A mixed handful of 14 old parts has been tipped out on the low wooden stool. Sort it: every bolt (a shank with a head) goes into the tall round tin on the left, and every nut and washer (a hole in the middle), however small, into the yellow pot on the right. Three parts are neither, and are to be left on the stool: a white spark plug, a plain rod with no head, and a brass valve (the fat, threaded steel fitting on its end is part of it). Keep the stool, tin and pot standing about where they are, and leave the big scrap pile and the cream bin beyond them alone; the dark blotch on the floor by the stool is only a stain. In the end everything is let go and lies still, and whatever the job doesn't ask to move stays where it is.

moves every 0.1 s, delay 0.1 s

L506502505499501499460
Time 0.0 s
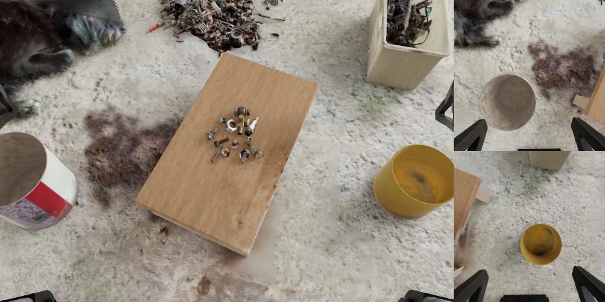C562 R590610317500591542600502498092 L415606318502590544600498500092

L513503510498503499460
L525506518496505498460
L532507523496506498470
L532503523497505498480
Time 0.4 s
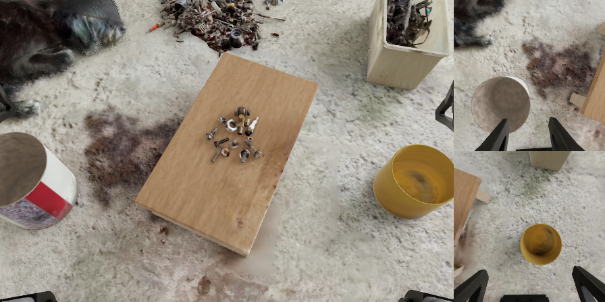C562 R590610317500591542600502498092 L422609322507592539600496493030

L532502521498503498494
L534502520499503498500
L537503520498503498500
L539504519498503499500
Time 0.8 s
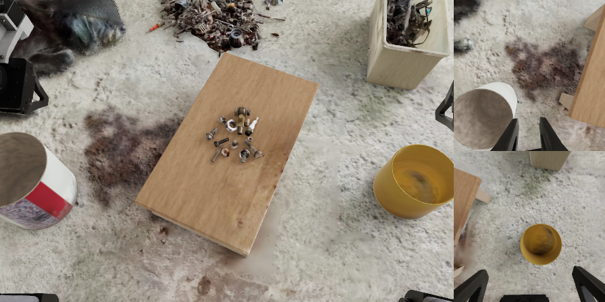C562 R590610317500591542600502498092 L433613328511594533599493486024

L539505519498503499500
L540506516498503499500
L540506514498503500500
L541507512499503500500
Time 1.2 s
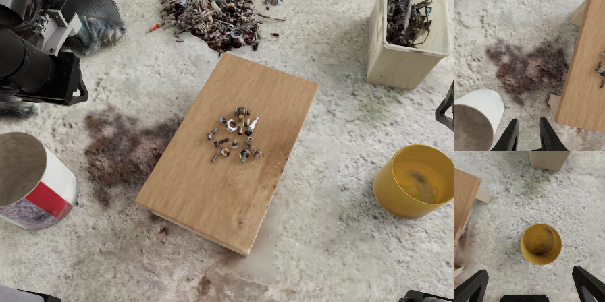C562 R590610317500591542600502498092 L447616332514595527597491479024

L541507511499503500500
L541508508499502500500
L542508507499502500500
L542509505499502500500
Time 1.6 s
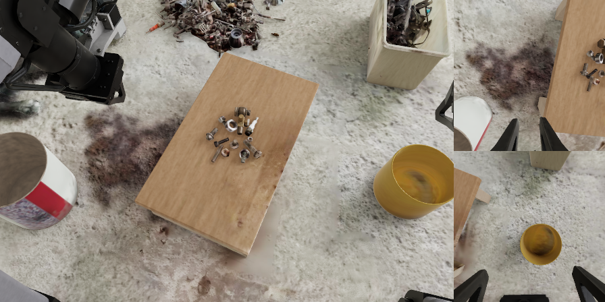C562 R590610317500591542600502498092 L459620334515596523596491474024

L542510503499503501500
L542510502499502501500
L542510500499502501500
L542511498499502501500
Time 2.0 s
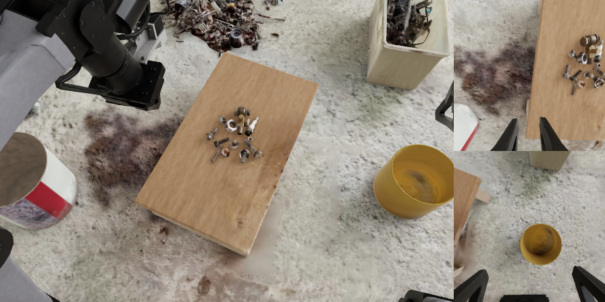C562 R590610317500591542600502498092 L474626333516597517594491468024

L541512496499502501500
L541512494499502502500
L541513493499502502500
L540515492499502502500
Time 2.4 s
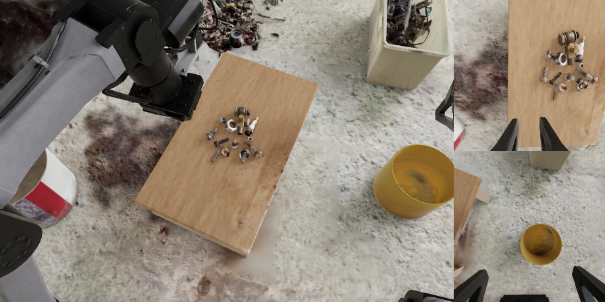C562 R590610317500591542600502498092 L488631331515598514592491463024

L536516491499501502500
L525511495
L520512500499498502500
L515512504499497503500
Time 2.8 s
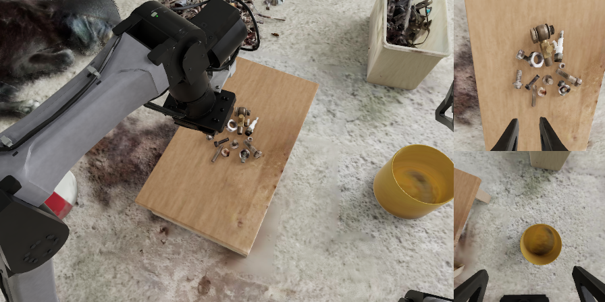C562 R590610317500591542600502498092 L497636327514599510591492460024

L514515504498497504500
L512516500497498505500
L509513498497498504500
L506509498497498504500
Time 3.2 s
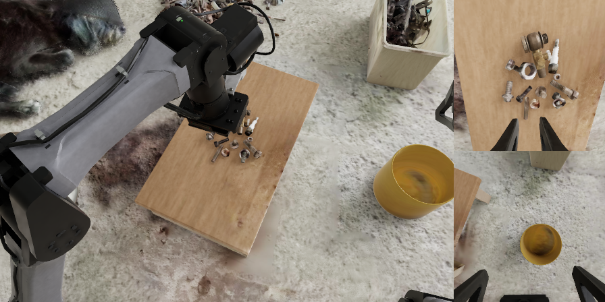C562 R590610317500591542600502498092 L502641329512599509592492462024

L503506498498498503500
L502506497498498504500
L501508495497499504500
L502510495497499505500
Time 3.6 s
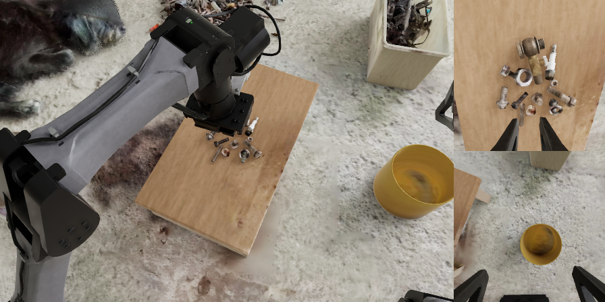C562 R590610317500591542600502498092 L504642330512599508593492463024

L502511495497499505500
L501508495497499505500
L499505495498499504500
L498502495498499504500
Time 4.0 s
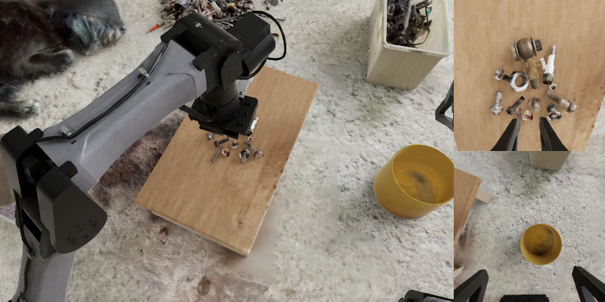C562 R590610317500591542600502498092 L505644330511599507593492463024

L497502495498499504500
L497502495498499504500
L496503495498499504500
L496503494498499504500
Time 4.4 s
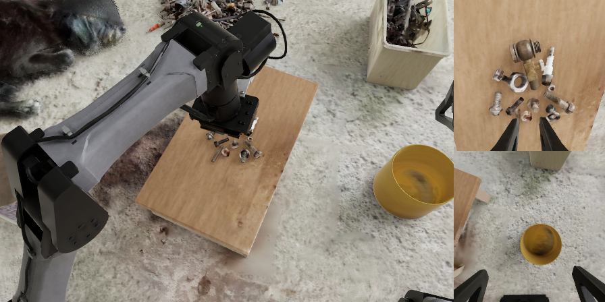C562 R590610317500591542600502498092 L505644330511599507593492464024

L496503494498499504500
L496503494498500504500
L496503494498500504500
L496503494498500504500
L496503494498500504500
L496503494498500504500
L496503494498500504500
L496503495498500504500
L497503496498500503500
L498502499
hold
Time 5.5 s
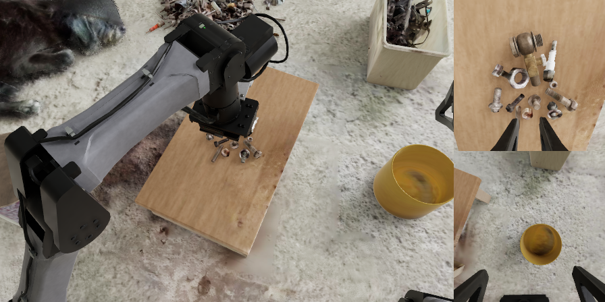C562 R590610317500591542600502498092 L504645329508599506593494464024

hold
hold
L502501500
L505502500
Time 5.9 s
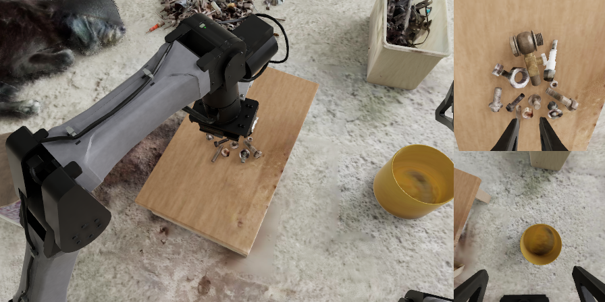C562 R590610317500591542600502498092 L505645329508600505593494464024

L507503499
L508503498
L505505498499499502500
L502506499
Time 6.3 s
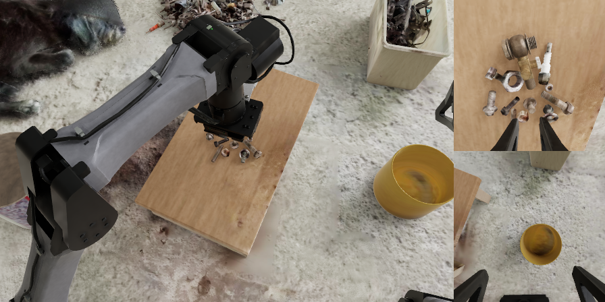C562 R590610317500591542600502498092 L507646329508600505593495464024

L500507500498499502500
L499508500498499502500
L499509500498500502500
L499508500
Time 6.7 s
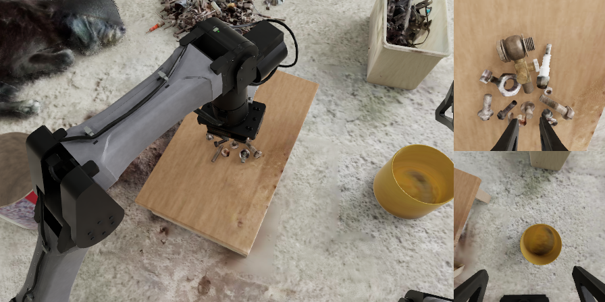C562 R590610317500591542600502498092 L507648329506600504593496464024

L499507500498500502500
L499508500
L499509500
L499507499498500502500
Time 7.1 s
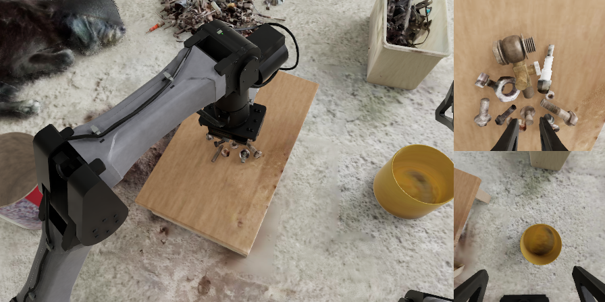C562 R590610317500591542600502498092 L507650329505600503593496464024

L499506499
L498505499
L498503499
hold
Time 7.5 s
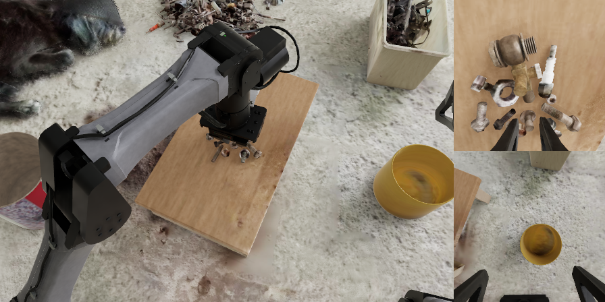C562 R590610317500591542600502498092 L507651329504600502593497464024

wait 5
L499501500500500500495
L499501500500500500495
L499501500500500500494
L499501500500500500494
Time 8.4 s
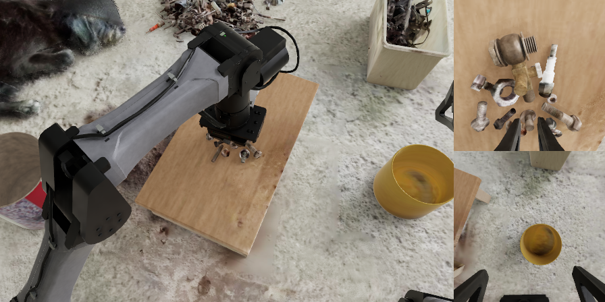C562 R590610317500591542600502498092 L507651329504600502593497464019

L499501500500500500494
L499501500500500500494
L500500500500500500495
L500500500500500500495
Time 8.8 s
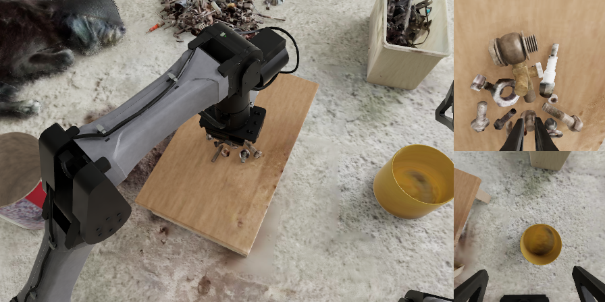C562 R590610317500591542600502498092 L507651329503600501593497464013

L500500500500500500495
L500500500500500500507
hold
hold
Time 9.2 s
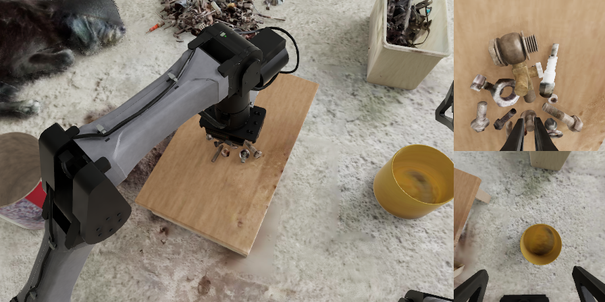C562 R590610317500591542600502498092 L507651329503600501593497464013

hold
hold
R497501503499498500460 L500493500501500499500
R493502506499496500460 L500487500502501498500
R485505512498491499460 L499473500505502495500
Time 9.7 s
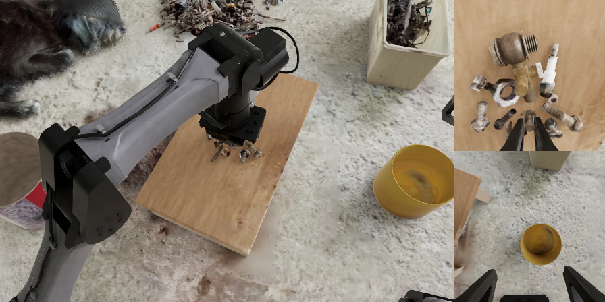C562 R590610317499591542600502498053 L507651329503600501593497464013

R477506518497487498474 L498458499508503492500
R474505520497486498484 L486452506509501492500
R476503520499486497500 L476449513510499491500
R480500516500488497500 L471457517509497493500
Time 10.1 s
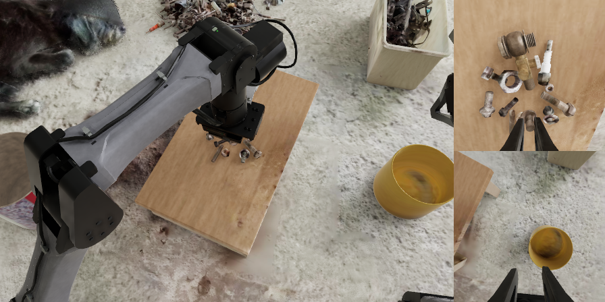C562 R582614321494593536599503510028 L506645329507600505593495463013

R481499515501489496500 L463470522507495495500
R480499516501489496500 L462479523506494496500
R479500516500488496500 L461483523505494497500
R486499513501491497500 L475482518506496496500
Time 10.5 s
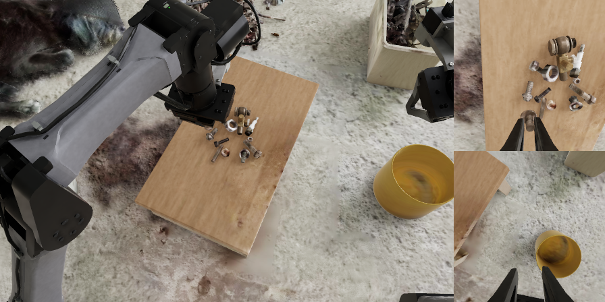C562 R574616325491594533597501524028 L491640334507600507596495471010

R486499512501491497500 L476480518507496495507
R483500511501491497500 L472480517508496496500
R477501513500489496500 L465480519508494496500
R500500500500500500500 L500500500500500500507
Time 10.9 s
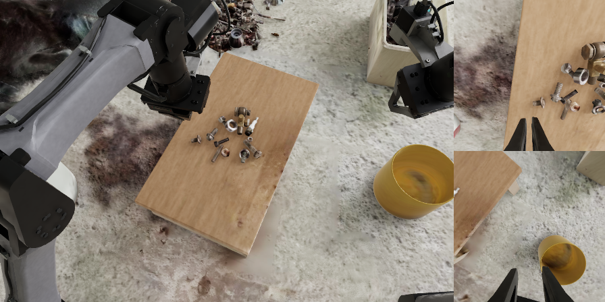C562 R568617327489595530595501533028 L481639337506600508597496478008

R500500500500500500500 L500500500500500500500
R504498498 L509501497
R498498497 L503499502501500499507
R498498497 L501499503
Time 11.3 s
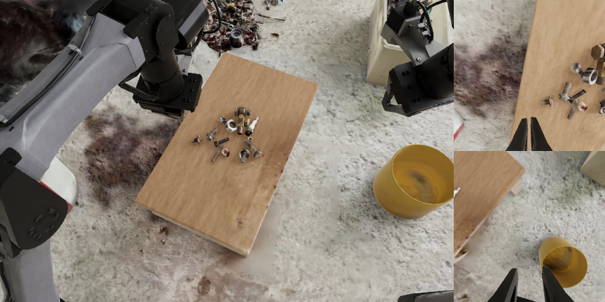C562 R568618328489595530595501532028 L481639337506600508597496477004

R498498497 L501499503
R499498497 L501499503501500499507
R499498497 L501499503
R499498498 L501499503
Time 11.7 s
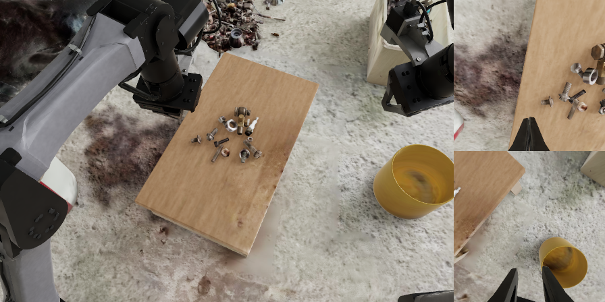C562 R568618328489595530595501532028 L481639337506600508597496477001

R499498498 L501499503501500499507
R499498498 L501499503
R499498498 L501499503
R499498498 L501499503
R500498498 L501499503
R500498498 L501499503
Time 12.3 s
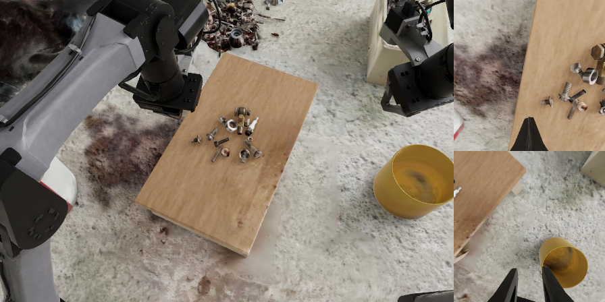C562 R568618328489595530595501532028 L481639337506600508597496477000

R500498498 L500499502
R500498498 L500499502
R500498498 L500499501500502500530
R500498498 L500499500500505500530
R500499498 L501499499501512501517
L501500498502518501500
L501500497502523502500
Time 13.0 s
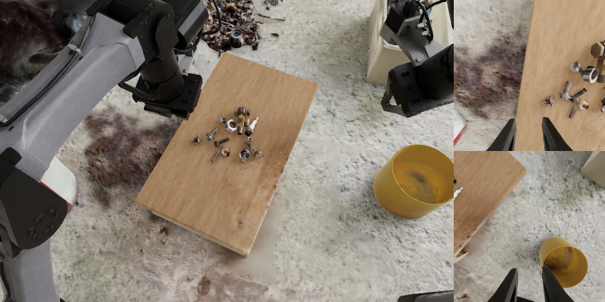C562 R568617327489595530595500533028 L481639337505600508596497472030

L500500495502526502500
L502496495503528501500
L502495495504529501500
L503492494505529500500
